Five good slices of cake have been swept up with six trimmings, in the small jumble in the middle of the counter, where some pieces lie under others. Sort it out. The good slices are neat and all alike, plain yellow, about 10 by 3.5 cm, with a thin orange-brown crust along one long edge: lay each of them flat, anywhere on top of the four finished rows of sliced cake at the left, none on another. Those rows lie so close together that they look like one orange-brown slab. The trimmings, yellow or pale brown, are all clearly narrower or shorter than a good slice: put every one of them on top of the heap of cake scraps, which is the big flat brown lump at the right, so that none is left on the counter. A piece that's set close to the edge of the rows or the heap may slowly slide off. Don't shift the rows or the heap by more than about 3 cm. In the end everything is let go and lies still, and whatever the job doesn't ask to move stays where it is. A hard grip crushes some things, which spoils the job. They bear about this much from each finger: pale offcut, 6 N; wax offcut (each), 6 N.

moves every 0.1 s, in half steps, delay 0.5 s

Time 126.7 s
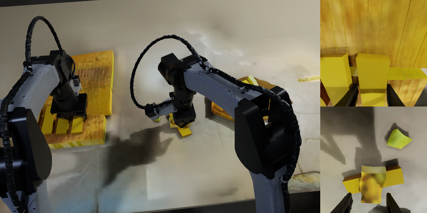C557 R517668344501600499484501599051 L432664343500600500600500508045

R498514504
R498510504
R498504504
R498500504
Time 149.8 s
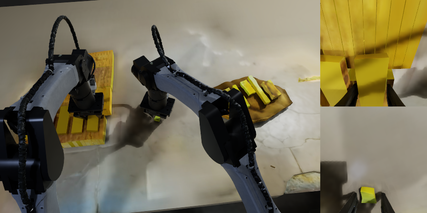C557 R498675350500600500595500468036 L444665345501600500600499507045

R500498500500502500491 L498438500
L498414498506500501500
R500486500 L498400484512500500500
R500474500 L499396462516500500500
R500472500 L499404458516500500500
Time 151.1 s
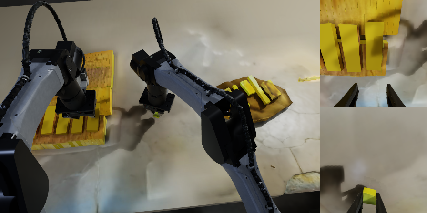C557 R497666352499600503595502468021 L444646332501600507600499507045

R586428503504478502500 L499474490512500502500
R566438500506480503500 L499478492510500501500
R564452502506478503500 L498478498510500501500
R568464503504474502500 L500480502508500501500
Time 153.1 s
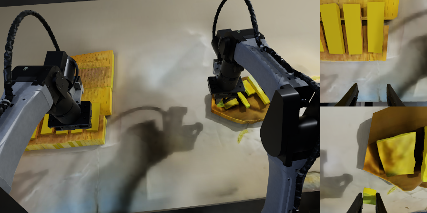C557 R552657355502600496600498508021 L444643325501599514600498507045

R573474511510472503500 L500490502
R557474511510478503500 L500490502
R557480513510478503500 L498488502
R552484517510478503500 L498488502
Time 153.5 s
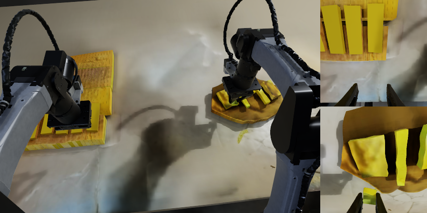C557 R564657356502600496598499518021 L444642325501599515600498507045

R550486520510478503500 L500488502
R538488519508484503500 L500488502
R526502521508488503500 L500488502
R509516521505490505500 L500488502
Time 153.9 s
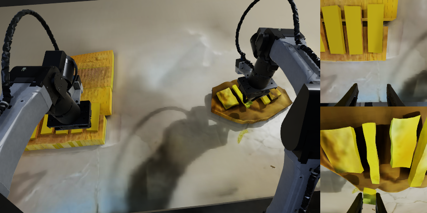C557 R575657356502600497596499526021 L444642325501599515600498507045

R503522521503492504500 L500488502
R502524518503494504500 L500488502
R500520514503494504500 L500492502
R498516514503496504500
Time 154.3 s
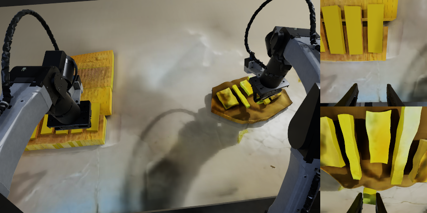C557 R583657357502600499594498533021 L444642325501599515600498507045

R499518510
R497522510
R497522508
R497518506
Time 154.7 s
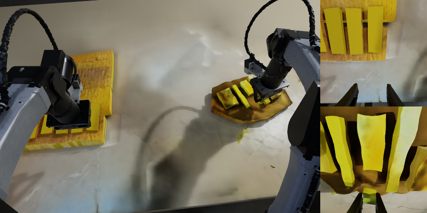C557 R584660359502600500593498537021 L444641325501599517600498507045

R496510503
R496506503
R496504503
R496504501
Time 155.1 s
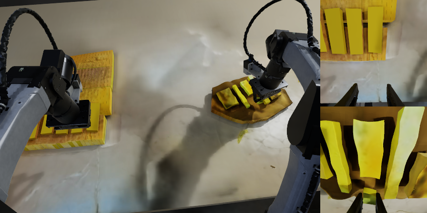C557 R585662360502600500593498538021 L444641325501599517600498507045

R496504501
R496504501
R496504501
R496504501
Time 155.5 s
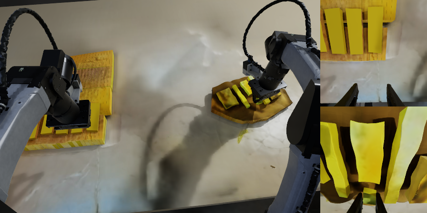C557 R585663361502600501593498538021 L444641325501598517600498507045

R496504501
R496504501
R496502501
R496500501
R496500501
R496500501
R496500501
R496500501
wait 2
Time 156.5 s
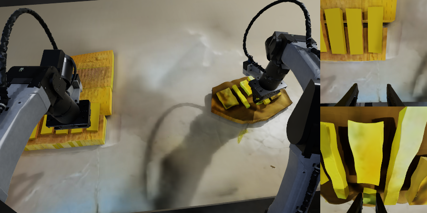C557 R585664361502600500593498538021 L444641325501598517600498507045

hold
hold
hold
R500498500500500500510
R500498500500500500510
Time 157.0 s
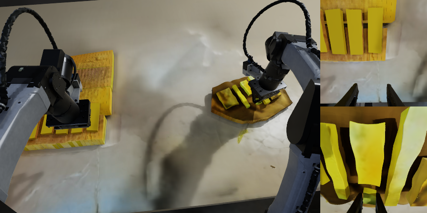C557 R585664361501600500593499538021 L444640325501598518600498507045

R500498500500500500507
hold
hold
hold
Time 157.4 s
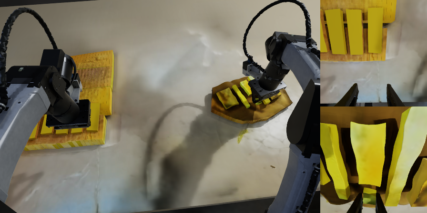C557 R585664361501600500593499538024 L444640325501598518600498507045

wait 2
R500484500
R500470500
R500446498502500498500
R499430494
R496416471508500497500
R494404451514500498500
R491410430519500496500
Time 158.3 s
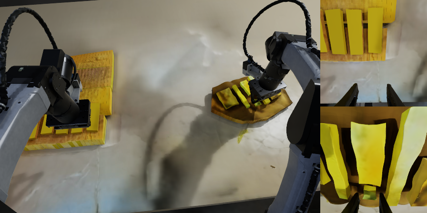C557 R585663361501600501593499538031 L444640325501598518600498507045

R490416432523500497500
R493438447523500497500
R496464471517500496500
R496478481514500498500
